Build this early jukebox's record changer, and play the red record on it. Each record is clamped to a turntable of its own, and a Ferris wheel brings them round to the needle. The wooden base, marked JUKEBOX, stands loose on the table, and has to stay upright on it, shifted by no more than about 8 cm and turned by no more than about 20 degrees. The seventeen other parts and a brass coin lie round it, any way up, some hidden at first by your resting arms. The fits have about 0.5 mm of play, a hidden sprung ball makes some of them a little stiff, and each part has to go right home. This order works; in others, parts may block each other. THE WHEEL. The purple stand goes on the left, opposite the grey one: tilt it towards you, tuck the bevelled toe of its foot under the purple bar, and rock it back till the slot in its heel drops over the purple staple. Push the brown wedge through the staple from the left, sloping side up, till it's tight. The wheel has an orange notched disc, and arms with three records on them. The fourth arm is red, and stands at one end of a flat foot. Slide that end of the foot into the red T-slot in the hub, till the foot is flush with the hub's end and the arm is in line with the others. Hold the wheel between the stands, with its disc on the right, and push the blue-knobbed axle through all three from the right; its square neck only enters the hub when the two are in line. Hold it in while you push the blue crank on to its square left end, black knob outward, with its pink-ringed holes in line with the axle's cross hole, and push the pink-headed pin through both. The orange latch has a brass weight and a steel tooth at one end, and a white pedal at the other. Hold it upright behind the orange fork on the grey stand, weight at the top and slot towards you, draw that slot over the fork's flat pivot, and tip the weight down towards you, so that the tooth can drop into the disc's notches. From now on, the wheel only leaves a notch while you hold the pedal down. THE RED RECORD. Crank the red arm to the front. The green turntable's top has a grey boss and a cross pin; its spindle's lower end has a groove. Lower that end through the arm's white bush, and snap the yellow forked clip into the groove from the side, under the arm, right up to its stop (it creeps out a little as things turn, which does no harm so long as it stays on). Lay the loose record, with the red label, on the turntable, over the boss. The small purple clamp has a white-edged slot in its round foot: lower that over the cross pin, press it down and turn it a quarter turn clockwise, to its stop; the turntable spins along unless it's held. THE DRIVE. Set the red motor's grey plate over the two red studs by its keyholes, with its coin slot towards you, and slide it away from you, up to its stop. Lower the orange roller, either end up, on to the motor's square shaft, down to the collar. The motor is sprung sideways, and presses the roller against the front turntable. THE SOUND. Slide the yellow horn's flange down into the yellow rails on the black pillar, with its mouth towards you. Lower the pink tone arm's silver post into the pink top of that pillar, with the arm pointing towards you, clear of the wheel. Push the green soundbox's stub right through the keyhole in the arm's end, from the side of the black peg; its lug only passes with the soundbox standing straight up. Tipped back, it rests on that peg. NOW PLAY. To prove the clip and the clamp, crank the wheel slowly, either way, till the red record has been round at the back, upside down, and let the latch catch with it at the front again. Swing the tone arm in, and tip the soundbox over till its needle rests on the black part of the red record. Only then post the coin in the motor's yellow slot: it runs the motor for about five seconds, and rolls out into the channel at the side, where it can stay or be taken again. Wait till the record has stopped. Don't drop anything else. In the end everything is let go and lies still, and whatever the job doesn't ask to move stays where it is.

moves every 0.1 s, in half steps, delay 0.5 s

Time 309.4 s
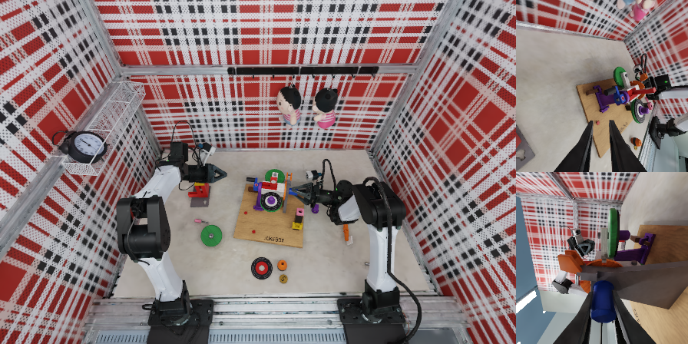C551 R535691376402497519498600507026 L465678388573558537568445452023

L441544449484540541500
L442540444483542540500
L442534439479544537500
L443530434476546535500
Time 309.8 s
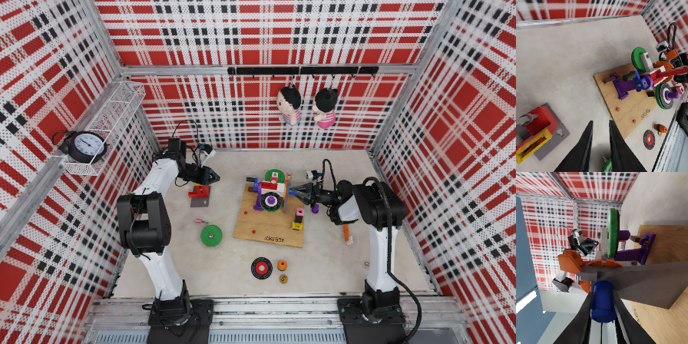C551 R535691376402497519498600507026 L459682387562572532573462443023

L445524431475548531500
L445522426471548528500
L447520423468550526500
L450518422467550522500
